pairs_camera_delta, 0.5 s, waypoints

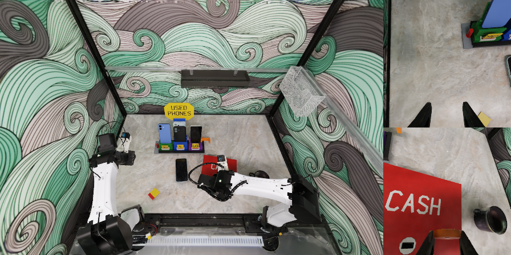R 182 227 786, 34 -14 93, 91 -18 -36, 30. L -309 146 784, 2 13 99, 100 5 -3, 40. Camera 894, 1 -64 -77

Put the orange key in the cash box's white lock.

R: position x=-31 y=-3 z=-12 rotation rx=+16.9 ry=-10.2 rz=+11.4 grip=-3 | L: position x=+0 y=+0 z=+0 rotation rx=-0.1 ry=+0.0 rz=+0.0
